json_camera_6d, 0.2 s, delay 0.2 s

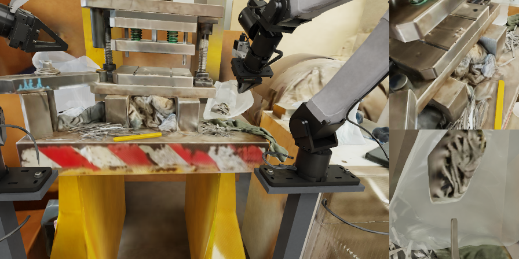R 137 -119 719, -19 53 83, 96 -8 28, 6. L -291 -185 529, 65 15 75, 62 47 -63, 28. Camera 274, 6 -93 -37
{"right": {"position": [0.137, -0.119, 0.719], "rotation": [-0.216, -0.844, 0.490, 0.957, -0.083, 0.277], "gripper": 0.006}, "left": {"position": [-0.291, -0.185, 0.529], "rotation": [0.448, -0.870, -0.207, 0.619, 0.469, -0.630], "gripper": 0.028}}

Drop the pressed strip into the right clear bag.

{"right": {"position": [0.120, -0.147, 0.777], "rotation": [-0.210, -0.864, 0.458, 0.946, -0.060, 0.320], "gripper": 0.000}, "left": {"position": [-0.291, -0.185, 0.529], "rotation": [0.448, -0.870, -0.207, 0.619, 0.469, -0.630], "gripper": 0.029}}
